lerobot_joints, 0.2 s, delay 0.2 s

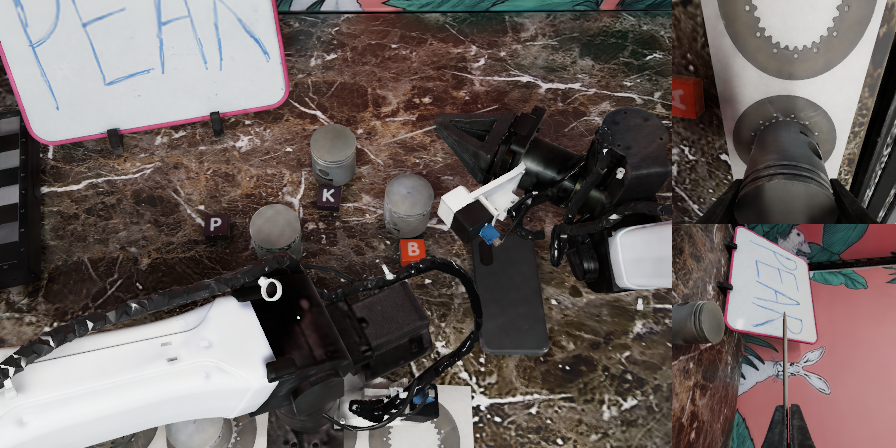R joints 9 111 46 65 -51 -87, 426 -104 155, 51 86 -1, 6 -2 100, 2. L joints -62 98 68 -61 -1 26, 135 40 64, -1 2 -100, -100 -1 1, 57. Camera 5 0 713, 48 2 -88, 1 -100 -2
{"right_j1.pos": 9.4, "right_j2.pos": 111.4, "right_j3.pos": 45.5, "right_j4.pos": 65.4, "right_j5.pos": -51.0, "right_j6.pos": -87.1, "right_grip.pos": 2, "left_j1.pos": -62.4, "left_j2.pos": 98.3, "left_j3.pos": 68.4, "left_j4.pos": -60.8, "left_j5.pos": -1.4, "left_j6.pos": 25.9, "left_grip.pos": 62}

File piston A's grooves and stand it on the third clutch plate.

{"right_j1.pos": 9.4, "right_j2.pos": 111.4, "right_j3.pos": 45.5, "right_j4.pos": 65.4, "right_j5.pos": -51.0, "right_j6.pos": -87.1, "right_grip.pos": 0, "left_j1.pos": -62.5, "left_j2.pos": 99.0, "left_j3.pos": 67.9, "left_j4.pos": -59.7, "left_j5.pos": -1.6, "left_j6.pos": 25.8, "left_grip.pos": 18}
